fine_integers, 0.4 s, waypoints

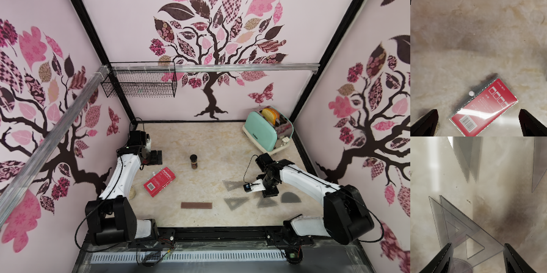R 196 -233 61, 3 0 -100, 99 14 3, 57. L 327 337 165, 45 4 -89, 8 -100 0, 92. Camera -129 64 881, 64 -1 -76, -2 -100 -1
19565,-23265,6098,20451,23557,298,5691,32659,33730,16492,-30337,-1247,-7328,9188

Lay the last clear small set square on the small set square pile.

17142,-25565,4124,20634,23607,-114,5264,32636,33720,16481,-30340,-1243,-7322,9200
